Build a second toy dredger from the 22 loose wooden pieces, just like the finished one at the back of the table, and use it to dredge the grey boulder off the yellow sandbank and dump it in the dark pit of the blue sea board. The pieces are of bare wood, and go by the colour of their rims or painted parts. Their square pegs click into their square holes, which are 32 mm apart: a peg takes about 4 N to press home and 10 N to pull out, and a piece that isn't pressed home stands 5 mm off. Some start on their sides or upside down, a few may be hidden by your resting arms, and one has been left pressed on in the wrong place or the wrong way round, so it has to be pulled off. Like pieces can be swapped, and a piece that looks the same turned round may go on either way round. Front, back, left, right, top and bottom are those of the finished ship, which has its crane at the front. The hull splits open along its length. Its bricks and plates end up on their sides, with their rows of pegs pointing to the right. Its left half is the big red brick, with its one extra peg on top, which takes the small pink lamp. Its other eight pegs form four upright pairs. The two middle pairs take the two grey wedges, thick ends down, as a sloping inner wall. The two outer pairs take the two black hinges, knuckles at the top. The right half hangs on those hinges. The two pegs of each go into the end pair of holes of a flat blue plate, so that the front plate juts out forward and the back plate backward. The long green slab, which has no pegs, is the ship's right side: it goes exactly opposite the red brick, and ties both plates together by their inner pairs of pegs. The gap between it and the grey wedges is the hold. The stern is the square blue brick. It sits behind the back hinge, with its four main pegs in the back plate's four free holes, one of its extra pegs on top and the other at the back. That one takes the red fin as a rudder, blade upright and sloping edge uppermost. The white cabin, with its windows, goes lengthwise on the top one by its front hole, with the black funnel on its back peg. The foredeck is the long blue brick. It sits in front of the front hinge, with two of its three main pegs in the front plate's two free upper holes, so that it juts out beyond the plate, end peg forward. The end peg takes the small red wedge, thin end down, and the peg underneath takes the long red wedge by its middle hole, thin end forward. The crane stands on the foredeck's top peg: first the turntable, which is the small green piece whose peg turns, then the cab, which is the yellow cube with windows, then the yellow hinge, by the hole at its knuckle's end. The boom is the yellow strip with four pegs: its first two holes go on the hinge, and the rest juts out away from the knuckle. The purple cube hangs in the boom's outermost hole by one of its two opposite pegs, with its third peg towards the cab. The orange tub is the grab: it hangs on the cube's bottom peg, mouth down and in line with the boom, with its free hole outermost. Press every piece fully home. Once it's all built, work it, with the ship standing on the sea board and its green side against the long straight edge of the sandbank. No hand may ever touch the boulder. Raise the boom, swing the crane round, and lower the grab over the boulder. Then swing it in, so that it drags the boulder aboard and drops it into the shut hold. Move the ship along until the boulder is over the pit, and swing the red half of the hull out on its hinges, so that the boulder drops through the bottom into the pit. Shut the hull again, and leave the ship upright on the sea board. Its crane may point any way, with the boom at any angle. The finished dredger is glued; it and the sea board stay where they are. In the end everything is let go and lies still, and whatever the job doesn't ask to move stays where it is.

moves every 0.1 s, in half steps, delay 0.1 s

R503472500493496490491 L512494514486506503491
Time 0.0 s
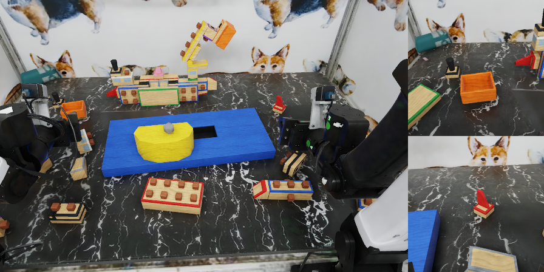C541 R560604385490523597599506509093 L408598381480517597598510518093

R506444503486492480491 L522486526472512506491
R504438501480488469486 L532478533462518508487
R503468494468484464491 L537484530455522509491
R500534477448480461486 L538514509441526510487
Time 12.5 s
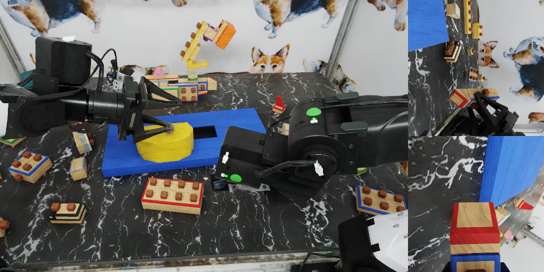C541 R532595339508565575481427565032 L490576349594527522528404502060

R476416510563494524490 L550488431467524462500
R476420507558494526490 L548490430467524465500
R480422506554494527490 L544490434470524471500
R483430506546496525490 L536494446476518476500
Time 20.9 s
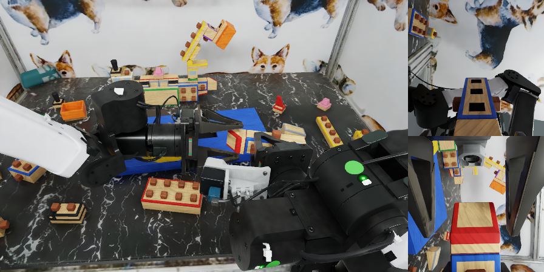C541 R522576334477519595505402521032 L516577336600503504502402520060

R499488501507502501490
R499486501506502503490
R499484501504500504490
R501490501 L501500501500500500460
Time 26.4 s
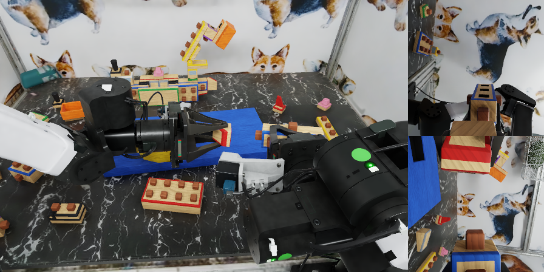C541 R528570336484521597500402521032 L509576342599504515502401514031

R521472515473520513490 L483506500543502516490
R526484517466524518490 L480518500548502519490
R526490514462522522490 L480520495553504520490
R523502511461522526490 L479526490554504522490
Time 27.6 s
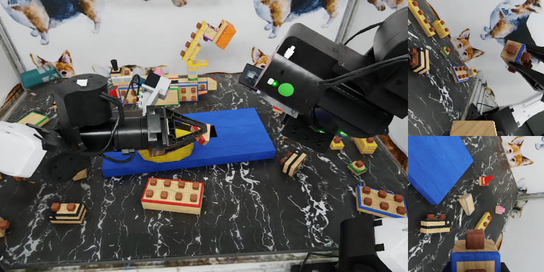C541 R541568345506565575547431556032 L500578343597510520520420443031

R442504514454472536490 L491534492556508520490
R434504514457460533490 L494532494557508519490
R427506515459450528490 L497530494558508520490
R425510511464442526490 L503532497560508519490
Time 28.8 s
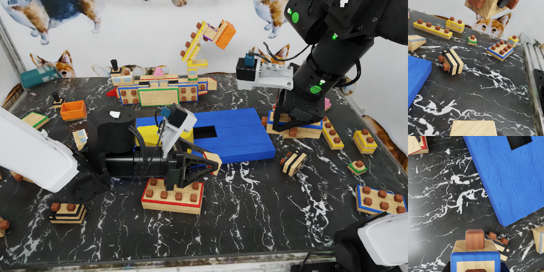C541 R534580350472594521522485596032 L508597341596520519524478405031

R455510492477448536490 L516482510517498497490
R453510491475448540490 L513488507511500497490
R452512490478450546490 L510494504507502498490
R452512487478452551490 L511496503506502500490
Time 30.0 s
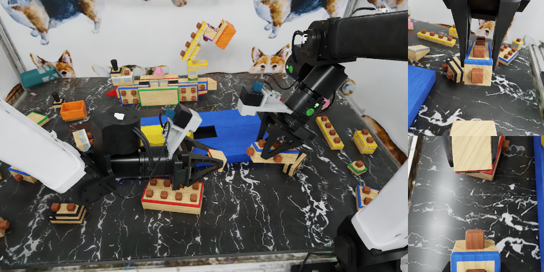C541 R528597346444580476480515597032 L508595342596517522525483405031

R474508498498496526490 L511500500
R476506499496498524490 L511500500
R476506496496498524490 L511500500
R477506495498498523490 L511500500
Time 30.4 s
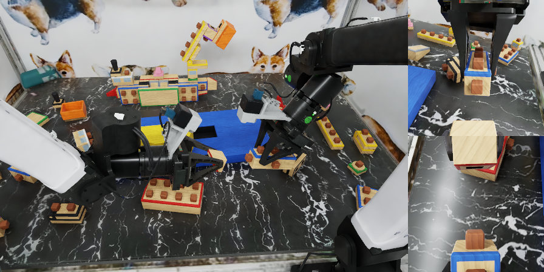C541 R528601346443578475478515596032 L508595342596517522525483405031

R477504495498498523490 L511500500
R479498496496500521490 L511500500
R477492498496500521490 L510500501
R477490498498500520490 L507506498
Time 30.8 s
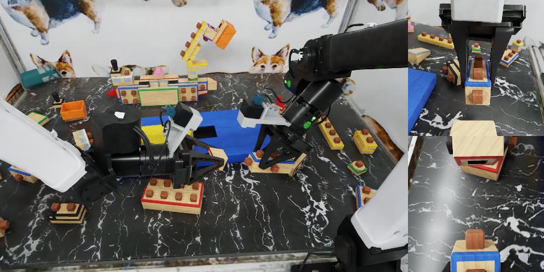C541 R528602346442577475477515596032 L509594343596516522524485404031

R479488496496500518490 L504508499
R479488496496500518490 L504510499
R480488495496500518490 L504510499
R479488493496500518490 L504510499
R479488493496500518490 L504510499
R480488495496500518490 L504510499
R480488495496500518490 L504508499
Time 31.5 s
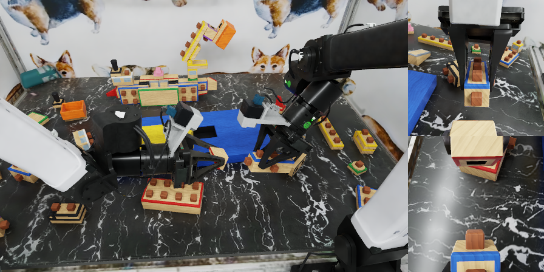C541 R528602346442577475477514596032 L509594343596517522524485404031

R480488495496500518490 L504506499
R479488496493502519490 L501504499
R479488493493502519490 L501504499
R480490495495502517490 L501504499
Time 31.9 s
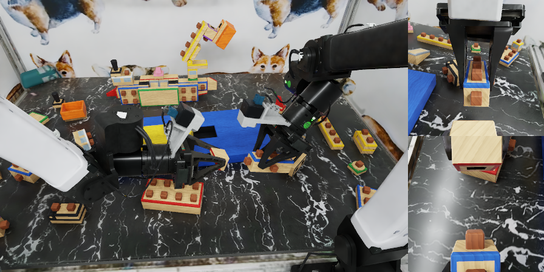C541 R527602346441576474476514596032 L509595343596517522524485404031

R483490495496502516490 L501504499
R483490495496500516490
R483488497497500514490
R483488497497500514490
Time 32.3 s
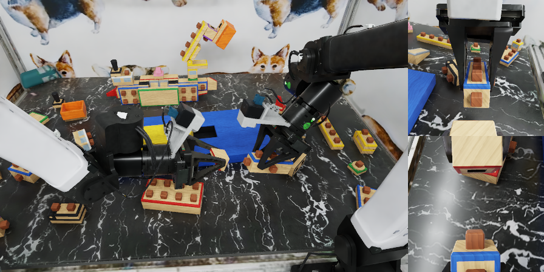C541 R527602346440576474476514596032 L509595343596517521524485404031

R483488497496502513490
R483488497496502513490
R483488497496502513490
R483488497496502513490
R483488497496502513490
R486490497496502513490
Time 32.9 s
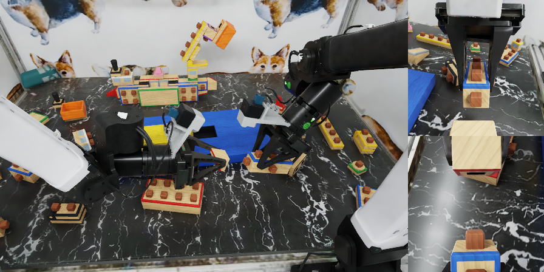C541 R527602346439575474476514596032 L509595343596517521524485404031

R489492497497500509490
R494496497497500506490
R497498497
R497498497
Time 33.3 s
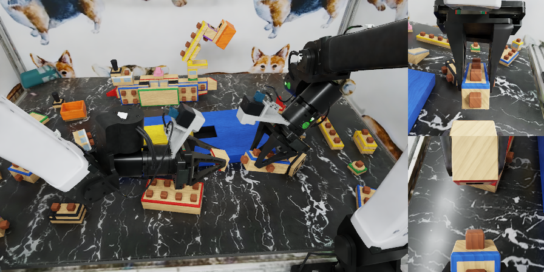C541 R526601346436573474476514596032 L509595343596517521524485404031

hold
hold
hold
hold
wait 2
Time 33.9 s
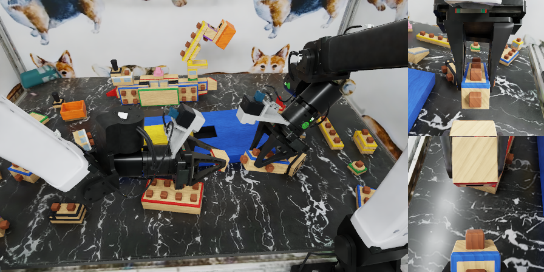C541 R525601346436572474476514596032 L509595343596517521524485404031

hold
hold
L513500501503500497490
L523500505
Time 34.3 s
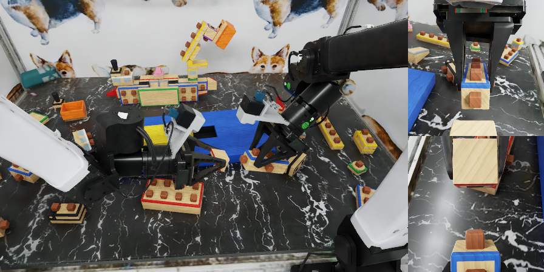C541 R525601346436572474476514596032 L510596343596518521524485404031

L530496507504500493490
L526488508506498491490
L520482508507498490490
L517482508506498491490
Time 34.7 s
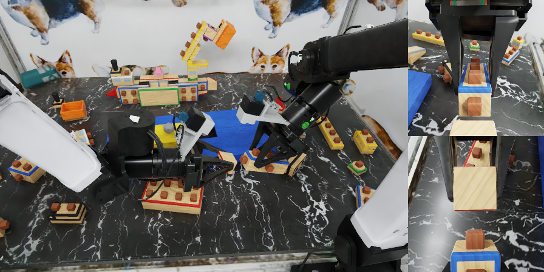C541 R525601345436572473476514596032 L514597343596517521523486404031

L514482508506498491490
L514486505504498493490
L516490504503500494490
L513490504
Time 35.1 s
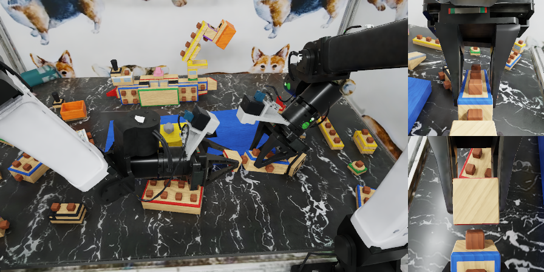C541 R525601345436572473476514596032 L517597344596516521523487404031

L507490504
L503490503
L501490501
L501490501
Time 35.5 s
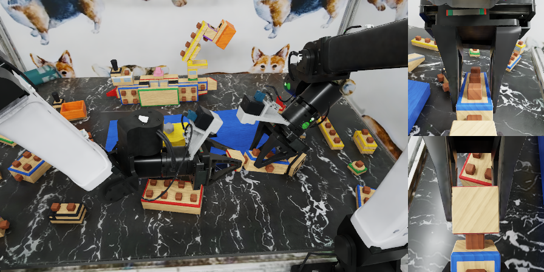C541 R525601345436572473476514596032 L518597344597515521523487404031

L500490503
L501490501
L501490501
L501490501
L501490501
L501490501
L501492501
L500494500
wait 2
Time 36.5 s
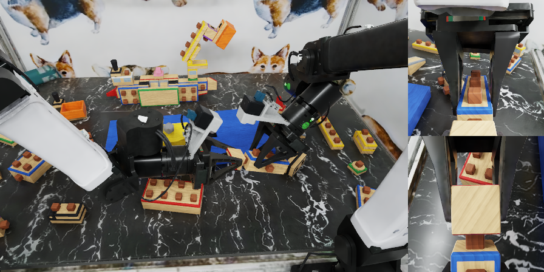C541 R525601345436572473476514596032 L518596344597514521523488404031

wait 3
L500502500
L503504500496500499490
L504506501
L506504500
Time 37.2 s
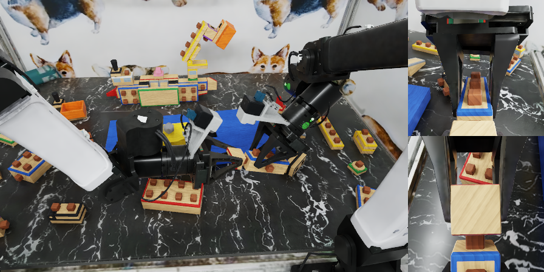C541 R525601345436572473476515596032 L518596344597513521523487404031

L504502501
L504502501
L504504501
L506504503
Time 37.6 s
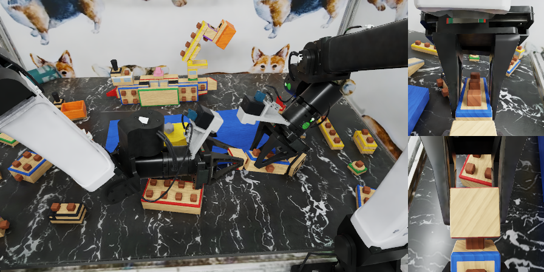C541 R525601345436572473476515596032 L519596344597513521523486404031

L509504503
L509506503
L507504501
L504504501
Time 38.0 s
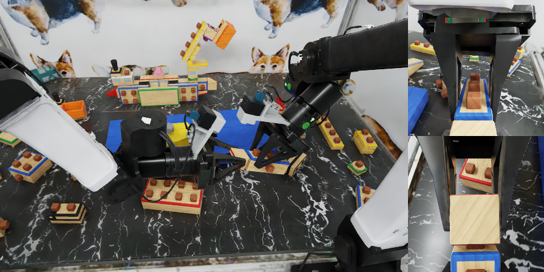C541 R525601345436572473476515596032 L519596345597513521523486404031

L504504501
L504504501
L503502503
L501502501
L503502500
L501502501
L501504501
L501502501
L501502501
L501502501
L503504500
L501502501
L501502501
L501502501
L501502501
L501502501
L503502500
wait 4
R489490497499500507490 L508512497499502504490
R480482495499500513490 L513520493496504507490
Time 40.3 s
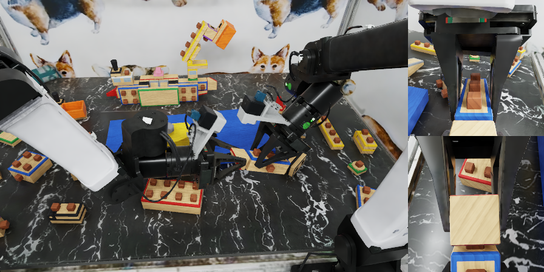C541 R526601346436572473477515596032 L520597345597513522523486404031

R477480495499500513490 L513520493496504507490
R473474493497500517490 L510524490496504507490
R469468492496500521490 L507526487494504509490
R463462492496500524490 L508530486494504509490
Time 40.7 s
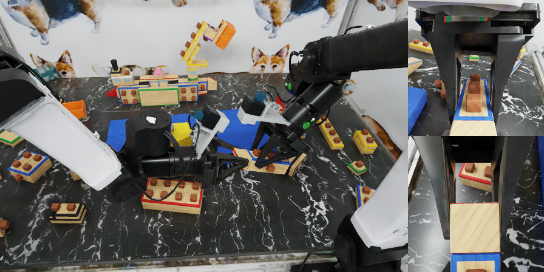C541 R526601346436572473476514596032 L521597345597514521523486404031

R464462491496500524490 L507530487494504509490
R460458489495502526490 L508532486493506510490
R456454488493502530490 L510534484493506510490
R453448488494502533490 L511536483492506511490
R449444487492502534490 L511538483492506511490
R449444487492502534490 L511538483492506511490
R449444487492502534490 L511538483492506511490
R450444488492502534490 L511538483492506511490
R450444488492502534490 L511538483492506511490
R449444487492502534490 L511538483492506511490
R449444487492502534490 L511536483492506511490
R449444487492502534490 L511538483492506511490
R449444487492502534490 L511536483492506511490
R449444487492502534490 L511538483492506511490
R449444487492502534490 L511536483492506511490
R449444487492502534490 L511536483492506511490
R449444487492502534490 L511538483492506511490
R457454489493502530490 L507532484493506510490
R464462491495502523490 L504528487494504509490
R472472495496502518490 L500520489496504507490
R479480496496502513490 L497512492497502506490
R486488497497502509490 L493506493500502503490
R493494499499502504490 L490500496501500501490
R497498500499502501490 L489496497
R499500501 L489494497501500499490
R503502503500502497490 L486492500
R507506504 L484488502503498497490
R510510504501502493490 L482482502504498496490
R514514505501502490490 L483480500506498494490
R517518505501502487490 L482476502506498494490
R516516504503502489490 L482476502506498494490
R516516504503500489490 L482476502506498494490
R516516504501500487490 L482476502506498494490
R516516504503502489490 L482476502506498494490
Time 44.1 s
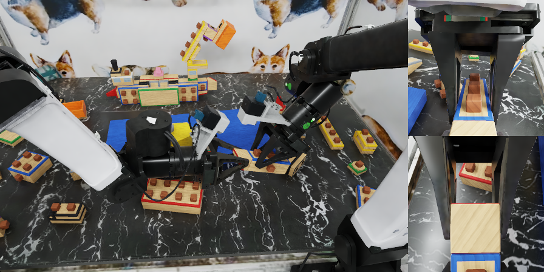C541 R526601345436572473476514596032 L521597345597513521523486404031

R518518504501502487490 L484480502506498494490
R523522505501502484490 L489482503506498494490
R527524507503502483490 L492484503506498494490
R527524507503502483490 L493486504507500496490
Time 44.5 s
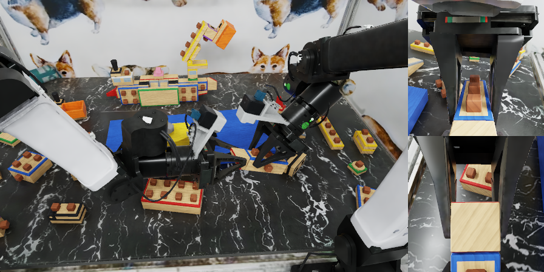C541 R524600345434570473475514596032 L520596345597513522524485404031

R521518507503500486490 L496490501503500497490
R517514505501500490490 L499496501501500499490
R514512503503500491490 L499500501
R510508504500500494490 L499500501500500500521
R504504501500500497490 L499498501500500500521
R501500501500500500490 L499500501500500500519
hold
L501506499
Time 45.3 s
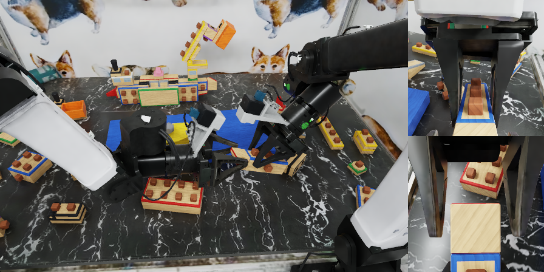C541 R524600345434570473475514596032 L519595345597512522524486404051

L501508499
L500508497
L500508497
L500508497
L501508499
L503506497
L501506499
L501506499
L503506497
L503506497
L503506497
L501506499
L501506499
L503506497
L501506499
L501506499
L501506499
L501506499
L501506499
L501506499
L501506499
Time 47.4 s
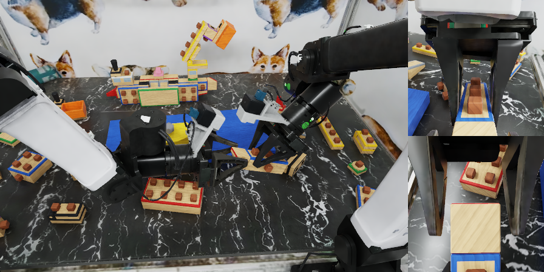C541 R525601345434570473475514596032 L519595345597512522524486404051

L501506499
L501506499
L483504495
L467502491
L452500487
L447490488
R500492494494506492490 L443474501500498500500
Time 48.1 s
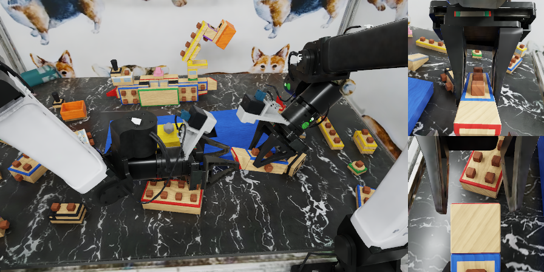C541 R525601345434570473475514596032 L513596344596514524526485405051

R501484490488510483490 L438462515500496503500
R500476486484514479490 L435456524497494506500
R500480480481516476490 L436474535495490511500
R500488475481518473490 L438500541488488519500
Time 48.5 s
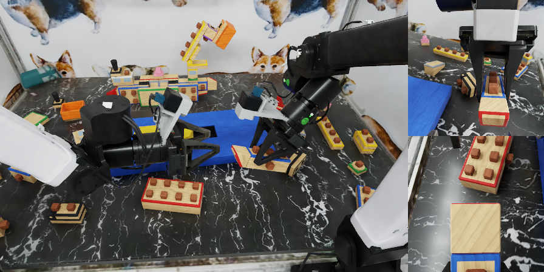C541 R525599345439574471482523596032 L501585350594512532533486407051

R501494473480518472490 L441520546482484524500
R501498476481522471490 L443520553481482526500
R504498479482524469490 L443508556483480523500
R504498482487524471490 L449504553486480520500
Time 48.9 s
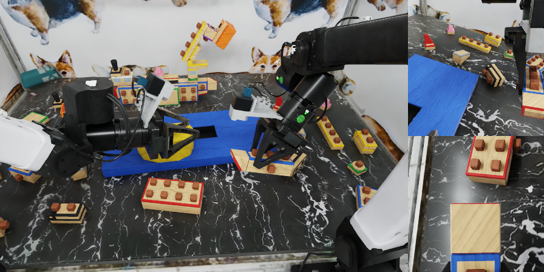C541 R525599342446578469493533594032 L492586358589523540544483412051

R504500482488524469490 L444510552483478520500
R504502482488526469490 L437512553482476522500
R504502484490524470490 L440510551483478520500
R505504486491528469490 L436506549485476521500
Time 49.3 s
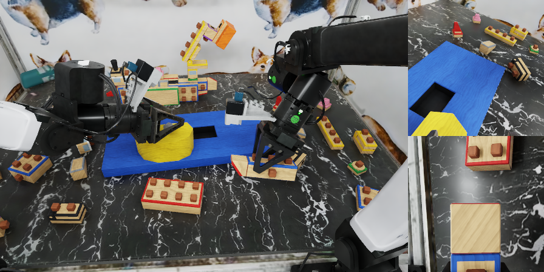C541 R525600339455583468508540591032 L483586367581534549557480420051

R508506486492530468490 L433508546483474523500
R507504487494526472490 L438508538485478521500
R508506489497528472490 L431508537483476520500
R510510487497530469490 L424508535482474522500
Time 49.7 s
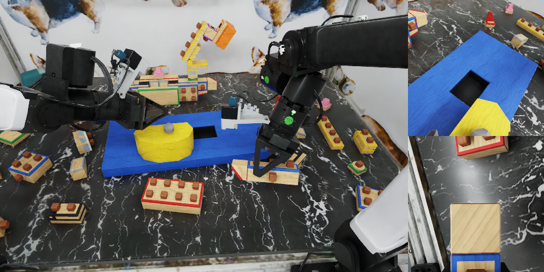C541 R526601338463587468524542587032 L473587374571545555568480429051

R507508487498528473490 L431506531483478520500
R510510487499530472490 L427504527483476520500
R511514488501534470490 L423506523481476523500
R510514490501530473490 L430508518483480520500
